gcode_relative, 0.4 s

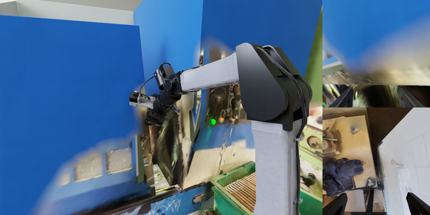R 271 -353 327, 48 -1 -88, 0 -100 2, 92. L -162 793 230, -33 70 -64, 34 71 61, 69. Camera -262 179 450, 23 93 -28, 97 -24 0

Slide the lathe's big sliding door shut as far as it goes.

T2 G91 G1 X1.5 Y11.5 Z1.4 A1.3 B-0.5 C-1.7 S69.5
